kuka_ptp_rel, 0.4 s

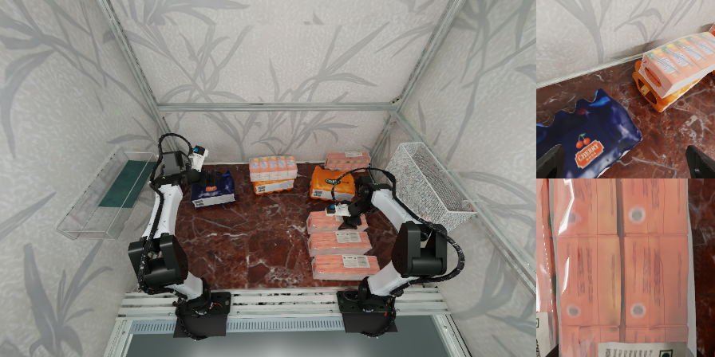R joints -2 93 68 -63 -22 -91, 292 -252 112, 5 38 -93, 100 -2 5, 69. L joints 11 90 82 -33 34 19, 443 298 274, 72 -42 -55, -44 -89 11, 93. Camera -116 57 901, 64 0 -77, -1 -100 -1

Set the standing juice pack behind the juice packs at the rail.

R: PTP_REL {A1 0.03, A2 0.79, A3 -1.12, A4 0.49, A5 1.64, A6 0.27}
R: GRIP(28.3)
